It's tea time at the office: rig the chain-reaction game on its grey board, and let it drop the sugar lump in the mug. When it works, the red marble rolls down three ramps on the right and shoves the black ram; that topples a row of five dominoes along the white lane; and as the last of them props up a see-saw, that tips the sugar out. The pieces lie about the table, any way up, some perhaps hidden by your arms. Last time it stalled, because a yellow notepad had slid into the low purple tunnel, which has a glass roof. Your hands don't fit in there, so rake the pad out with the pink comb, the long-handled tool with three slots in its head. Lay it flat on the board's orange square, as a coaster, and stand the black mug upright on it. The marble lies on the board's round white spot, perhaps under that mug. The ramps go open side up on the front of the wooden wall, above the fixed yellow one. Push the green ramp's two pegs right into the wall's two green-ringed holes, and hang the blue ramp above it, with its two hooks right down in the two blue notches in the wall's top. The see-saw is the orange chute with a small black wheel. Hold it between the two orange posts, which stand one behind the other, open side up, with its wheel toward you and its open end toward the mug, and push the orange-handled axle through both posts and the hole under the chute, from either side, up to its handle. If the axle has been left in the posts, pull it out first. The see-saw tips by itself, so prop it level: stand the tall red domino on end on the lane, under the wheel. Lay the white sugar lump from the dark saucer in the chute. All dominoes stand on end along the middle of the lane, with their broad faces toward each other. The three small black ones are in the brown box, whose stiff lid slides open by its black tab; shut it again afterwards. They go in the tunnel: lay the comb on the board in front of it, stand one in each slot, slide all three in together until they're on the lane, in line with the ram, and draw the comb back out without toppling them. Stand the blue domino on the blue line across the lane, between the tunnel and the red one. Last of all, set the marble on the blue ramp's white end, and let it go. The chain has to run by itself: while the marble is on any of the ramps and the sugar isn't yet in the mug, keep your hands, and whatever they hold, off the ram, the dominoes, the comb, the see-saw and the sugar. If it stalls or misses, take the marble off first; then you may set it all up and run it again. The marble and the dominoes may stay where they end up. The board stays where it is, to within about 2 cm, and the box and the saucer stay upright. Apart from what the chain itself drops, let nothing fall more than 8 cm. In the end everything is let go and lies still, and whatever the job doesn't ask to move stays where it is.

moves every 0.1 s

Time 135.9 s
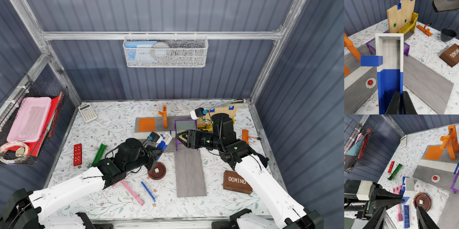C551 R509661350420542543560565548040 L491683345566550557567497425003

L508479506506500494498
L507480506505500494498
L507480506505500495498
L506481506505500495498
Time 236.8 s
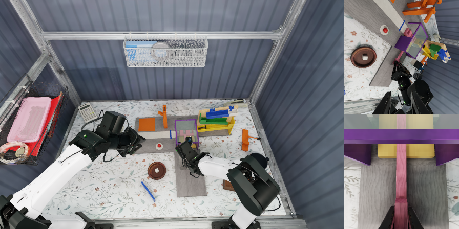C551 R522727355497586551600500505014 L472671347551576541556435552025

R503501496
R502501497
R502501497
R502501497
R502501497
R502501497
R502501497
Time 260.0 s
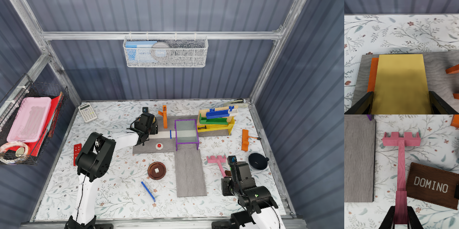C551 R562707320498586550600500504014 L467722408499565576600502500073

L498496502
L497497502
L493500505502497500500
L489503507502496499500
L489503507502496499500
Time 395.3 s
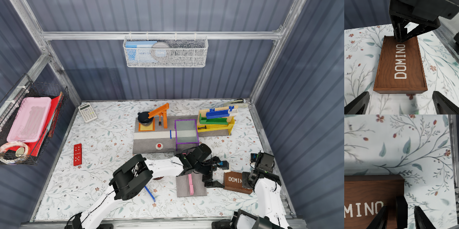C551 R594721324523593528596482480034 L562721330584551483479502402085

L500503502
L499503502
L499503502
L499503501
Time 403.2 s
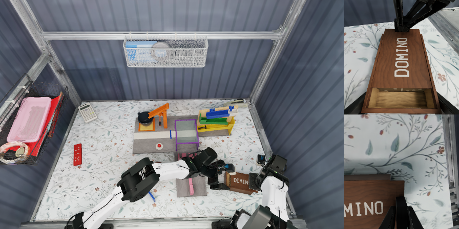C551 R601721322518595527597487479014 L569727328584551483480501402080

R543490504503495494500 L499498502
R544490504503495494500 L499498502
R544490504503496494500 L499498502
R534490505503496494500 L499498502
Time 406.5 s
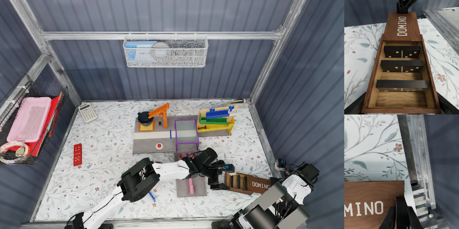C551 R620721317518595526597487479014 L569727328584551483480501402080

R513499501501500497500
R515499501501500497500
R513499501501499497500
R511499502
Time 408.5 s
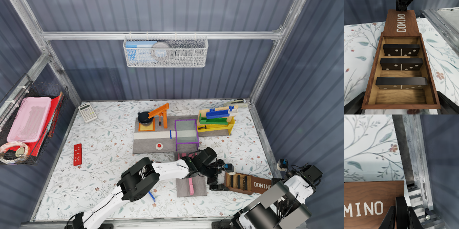C551 R622721317519594527597486480014 L569727328584551482479500402088

R507499502 L503498500
R505499501499500496509 L503498500
R503500499498500494509 L503498500
R501500499498500494516 L503498500
R497500499499501496511 L503498500
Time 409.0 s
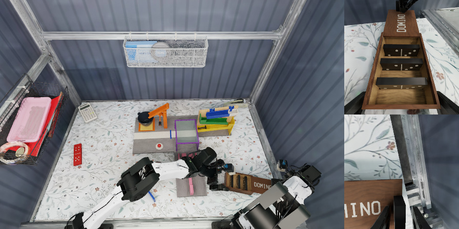C551 R623722316522594526596483480030 L569727328584551482479500402088

R498498501500501497506 L502499501
R498499500 L502499501
R497488499500501501500 L502499502
R495477498499501502500 L502499501
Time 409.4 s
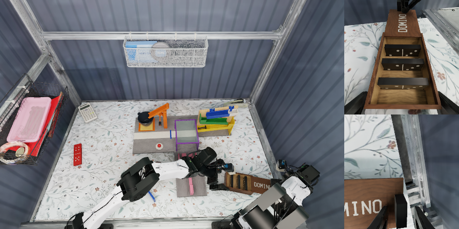C551 R622721316523594525596482480033 L569727328584551483480500402088

R492465495498504501500 L501485501502500499500
R492457493498506500500 L502470501503501498500
R477469498491506505500 L496469503502500499500
R463484504485505512500 L491474506501499500500
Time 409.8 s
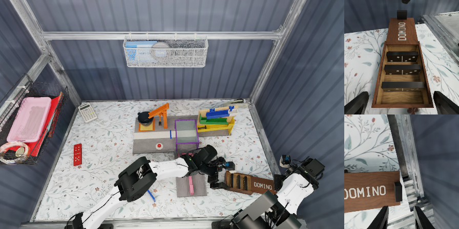C551 R619709317524595522596481479033 L569720328585550483479503402088

R466497504486504512500 L491487505
R466503504485505513493 L490498502499499503500
R466502506486506513492 L489503502498499504500
R466499513487505512495 L489502502498500503500
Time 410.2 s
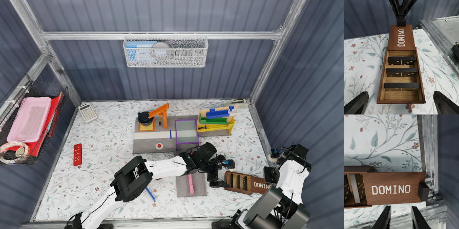C551 R610710320513599511598489481026 L567715328585550483479503402088

R463499515485506513494 L492499503
R460499512481508513495 L495498504
R469499506484507510500 L497501503
R474500509486506507500 L497504502
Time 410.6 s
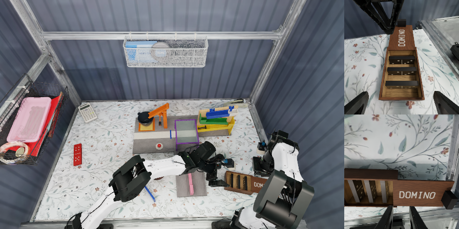C551 R598711328501600496598499482021 L566714329585550484480503402088

R479500510488506505500 L497504501
R481500516489504504500 L498504501
R486500510491503503500 L498504501
R489504499492503502500 L498504501
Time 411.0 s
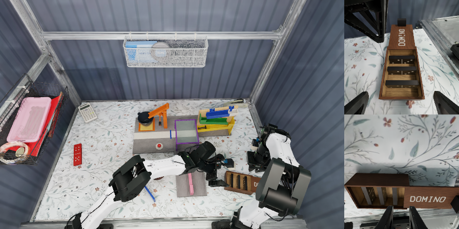C551 R594712333498599488598500480021 L566714329585551484480503402088

R491507492492503502500 L498503501
R490510491492502502500 L498503501
R490511490491501502500 L498503501
R491511490491501502500 L498503501
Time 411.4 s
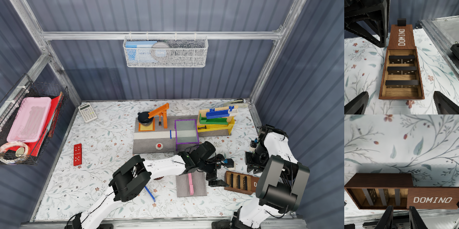C551 R593714333496599484598500479021 L566714329585551484480503402088

R493511491492500502500 L498503501
R493511491493500502500 L498503501
R493511491493500502500 L499503500
R494508493494500501500 L500503499
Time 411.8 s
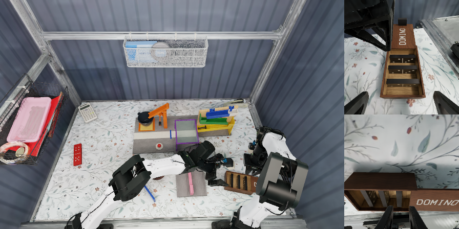C551 R591717331494598479598501479021 L565714329585551484480502402088

R495506495495500501500 L500503499
R496504495496500500500 L500503499
R497503495496500500500 L500503499
R497502495496500500500 L500503499
R497502495496500500500 L500503499
R496502495497500500500 L500503499
R496502495497500501500 L500503499
R496502495497500501500 L500503499
R497502495497501500500 L500502499
R497502495497500500500 L500503499
R497502495497500500500 L500502500
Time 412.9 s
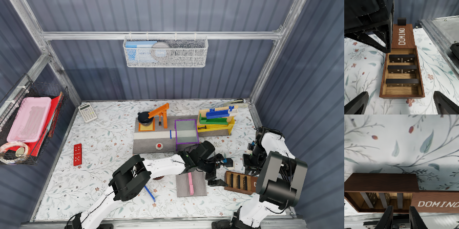C551 R591718331494597479598501479021 L565715329585551483479502402088

R497501495497500500500 L501502500
R497501495497500500500 L501502500
R497501495497500500500 L501502500
R497501495497500500500 L501502500
R497501495497500500500
R497501496497500501500
R498500496497501501500 L501502500
R499500496
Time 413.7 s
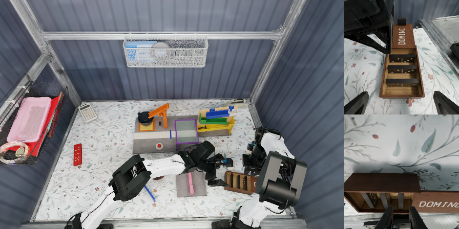C551 R590718331494597478598501479021 L565715329584551483479502402088

R499500496
R499500497
R499500496
R499500496
R499500497
R499500497
R499500497
R499500497
R499503495497500500500
R498505493
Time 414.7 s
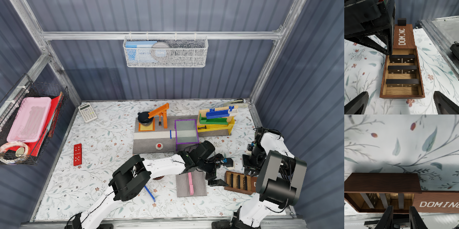C551 R590719330494597477598501478021 L565714329585551483479502402088

R498506493 L500502500
R498508494499499499500 L500503500
R499508497 L500503499
R500508499 L500503499
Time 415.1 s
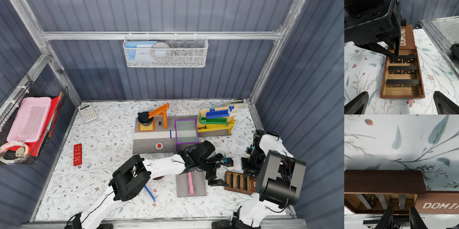C551 R589721327493596473598501479021 L565714329585550483479502402088

R501508500 L500503499
R502505502502499498500 L500503499
R502502504502499498500 L500503499
R502500505502500498500 L500503499
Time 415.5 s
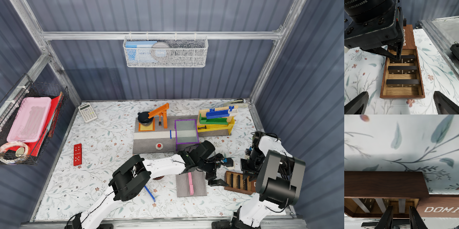C551 R589722327494596473598500479021 L565714329585550483479502402088

R502500504 L500503500
R502500504 L500503500
R502500504 L499503500
R502500504 L500503500
R502500504 L500503500
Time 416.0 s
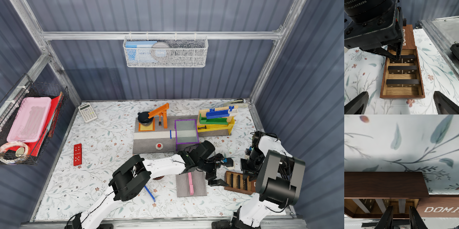C551 R589723327494596473598500478021 L565714329585550483479502402088

R501500503 L500503500
R501500503 L500502500
L500502500
L500502500
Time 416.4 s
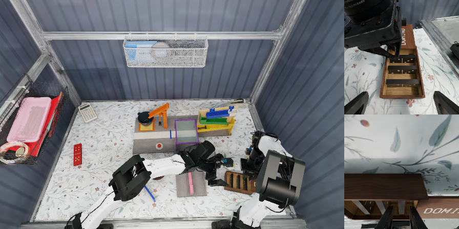C551 R589723328495596474598499479021 L565714329585551483479502402088

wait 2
R501504503502499500500
R502509505504499499500
R502509504504499499500
R501511501
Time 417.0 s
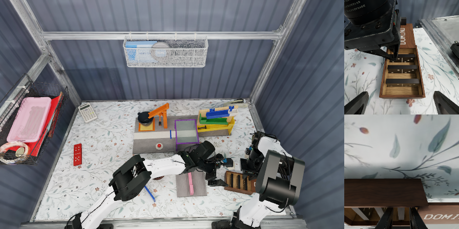C551 R590725329496597477598499478021 L565715329584551483479502402088

R501511500
R501511499
R500510496499500501500
R499508494
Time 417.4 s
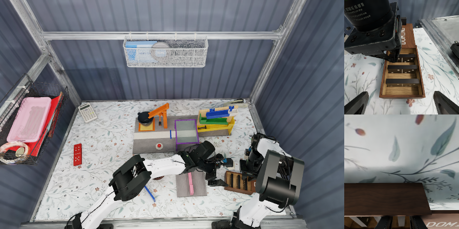C551 R590727328496597477598499478021 L565715329584551483479502402088

R499508493498500501500
R499507492498499501500
R499505494
R500504496
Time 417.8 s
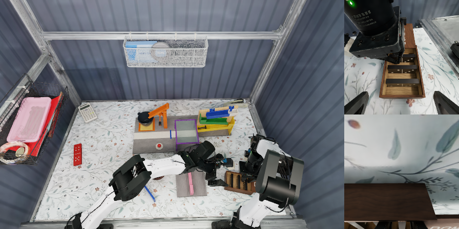C551 R589728327496597476598499478021 L565715329584551483479502402088

R500503497
R500503497
R500503496
R500503496
R500502496
R500502497
R500502497
R500502497
R500502497
R500502497
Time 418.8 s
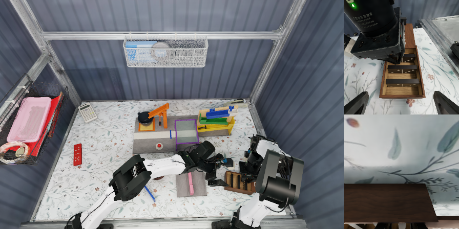C551 R589728327496597476598499479021 L565715329584551483479502402088

R500501498
hold
hold
hold
R500500499499500501494
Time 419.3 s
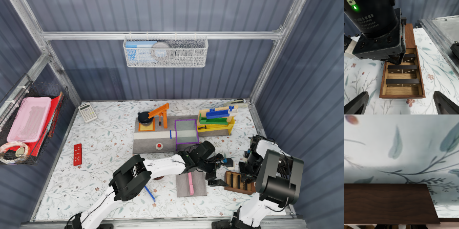C551 R589729327496597476598499480020 L565715329584551483479502402088

R500500499499500501494
R500500500500501500490
R500499500500501500491
R500499500500501500493
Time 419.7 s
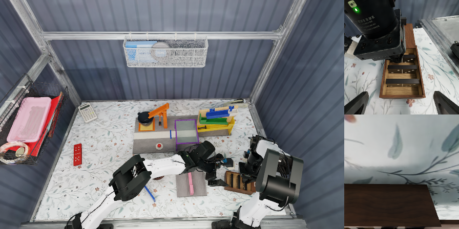C551 R589729326496597475598499480010 L565715329584551483479502402088

R500499500500501500494
R500499500500501500495
R500499500500501500495
R500499500500501500504 L486496504498492502500
L472493509496484504500
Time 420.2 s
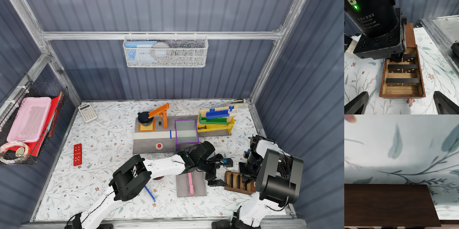C551 R589729326496597475598499480010 L564717329584553484481500402088

L471491509496484504500
R501488500 L468475512497482501500
R501477499 L467463517499481499500
R502469499500502500500 L460464516498480500500
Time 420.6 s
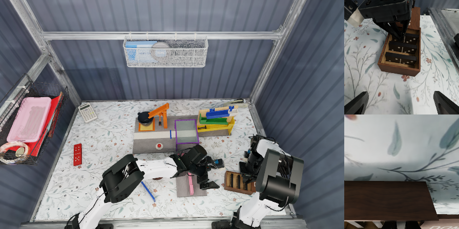C551 R589727326495596474598499480010 L552718329580559493496494400088

R499467501502502501500 L457469515498480502500
R496469502503503501500 L455475513497480503500
R493472502503503502500 L452481511496480505500
R489474506506502502500 L451482510495480505500
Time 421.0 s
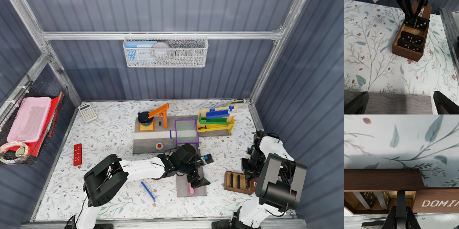C551 R589720327495597476598499478010 L541713331578562503511491401088

R486474509509502501500 L449482509495480505500
R484474511511501501500 L448483507495480506500
R486478509509500501500 L459486506496484504500
R484483509510500501500 L459487505496484505500
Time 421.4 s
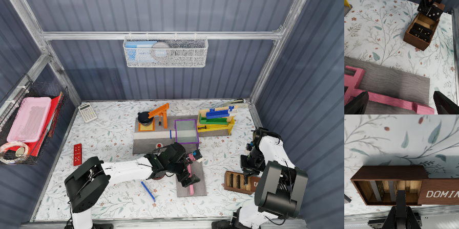C551 R586714329495599484597501477010 L527709333573567513528488405088

R482488508510500501500 L455488505496483505500
R478489508512500500500 L447488504495481506500
R481493507510501501500 L456488504496484505500
R480492510512501500500 L456487504496484505500
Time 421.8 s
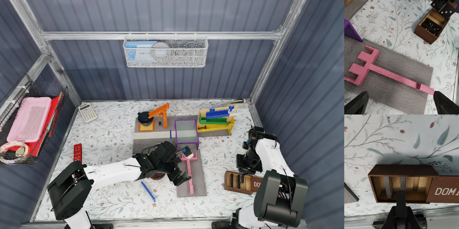C551 R581711330496600491598502479010 L516705334567571520541486410088

R479490514514500500500 L454490503496484505500
R475487516517499500500 L445492501495482507500
R480488515515500501500 L455492501496485505500
R480487516516500500500 L456491501496484506500
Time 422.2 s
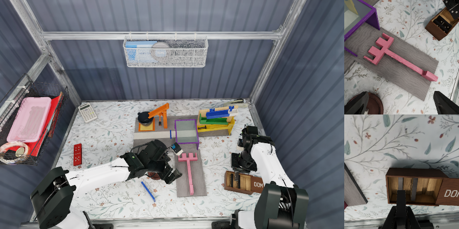C551 R575708333497600503598504481010 L504702335561575526553486417088

R479486517518500499500 L453493500495484507500
R476484519520499498500 L447495499494482508500
R475481520522499498500 L444490501495481507500
R475481522522500499500 L445486501496481506500
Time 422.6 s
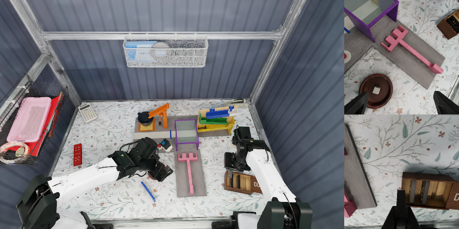C551 R567705335498599517599505486010 L492698336554578531565485426088

R476482522522500499500 L447485501496482506500
R475482523523501500500 L446488500495482507500
R474482524523501500500 L445491498494482508500
R474481524524501500500 L446491498495482507500
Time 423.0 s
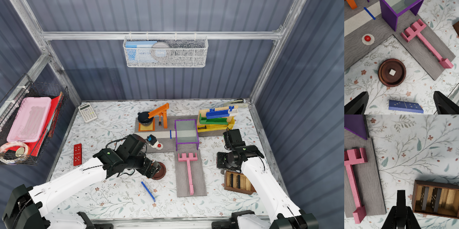C551 R558702338498595532599506490010 L478694337543583535577486438088

R473481525524501501500 L447487498495482507500
R472481526525501501500 L446485498496482507500
R473481526525501502500 L448486499496483507500
R472484527524501502500 L447487497496483507500
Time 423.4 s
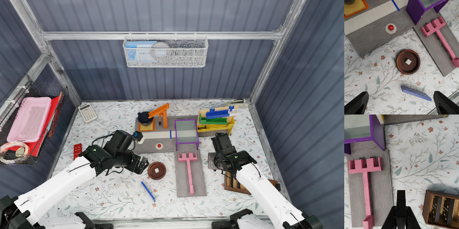C551 R549700341497588547600505495010 L464690338533587537587488451088

R471487527524501501500 L446488496495484508500
R470488527523500501500 L447488495495485508500
R469487527524500502500 L447488494495485508500
R470486528525500502500 L447488493495485508500
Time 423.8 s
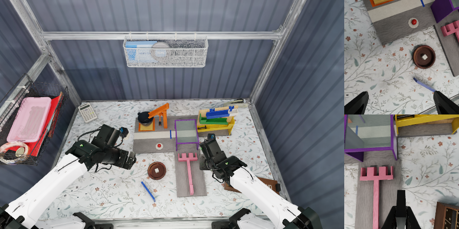C551 R541701345497581559600503501010 L450687339522590537594491466088

R469484528526500503500 L446489492495485509500
R468483528527499503500 L446490493494485510500
R466481528528499503500 L446493493493485510500
R468480526527499503500 L450495493492486510500
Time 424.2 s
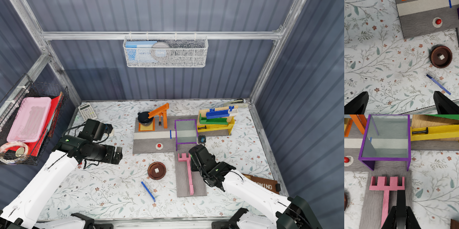C551 R533703348496572569600500506010 L437684340512593535598495481088

R466480526528499504500 L451495493493486508500
R465480526529499504500 L452493493494485506500
R468480524527499504500 L457491492496486505500
R463480524529498505500 L472493492497491504500
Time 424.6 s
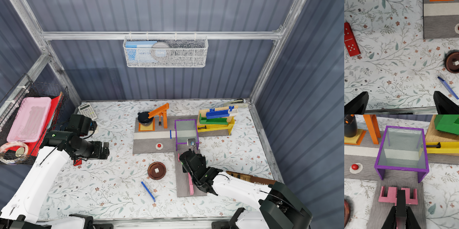C551 R523706353494558581599495511010 L422681341502595532600499499088

R458478526531498507500 L485498492497497503500
R466477521527499508500 L492501492497499503500
R466476520527500512500 L493501493498499503500
R468472520528501515500 L494500493
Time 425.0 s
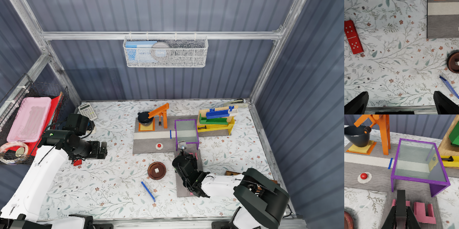C551 R513709357491543590599492514010 L421681341501595531600499500088

R471475517524501514500 L494499494
R484481512518502512500 L494500494
R495479510514504511500 L494500494
R501484508511504509500 L494499494
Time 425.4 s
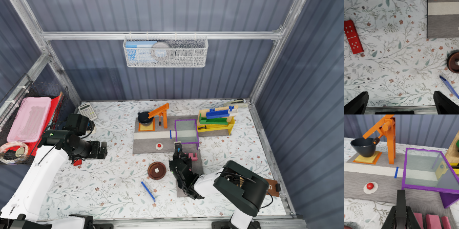C551 R509710360489532594599494513010 L421681341501595531600499500088

R503491506509504507500 L494499494
R504493505507504505500 L494499494
R503492505507504505500 L494499494
R503490505506504506500 L494499494
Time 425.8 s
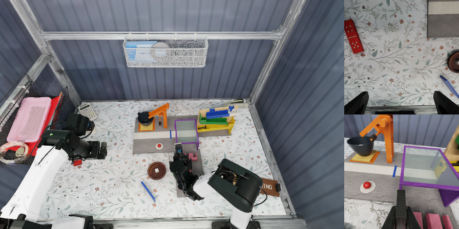C551 R509712360491531594599494512010 L421681340500595530600500500088

R504492505506504505500 L495499495
R504494505506503505500 L496499496
R503492505506503505500 L497498497
R502489504506503505500 L498498497
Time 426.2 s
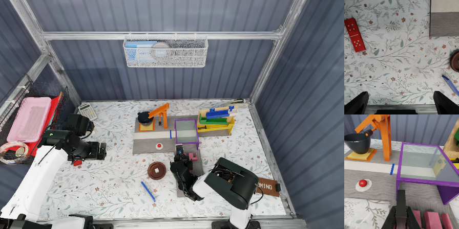C551 R511715361492532595599493510010 L420681340499596529600501500088

R500485504506502506500 L498498498
R500485504506502506500 L499498498
R499485504506502506500 L499498498
R500485504506502506500 L499498498
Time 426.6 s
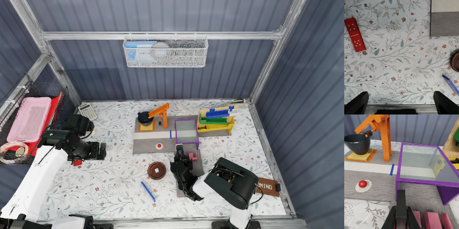C551 R511715361493531595599494510010 L420681340498596529600502500088

R500486504505502505500 L499498498
R500486503505502505500 L499498498
R500486503505502505500 L499499498
R500486503505502505500
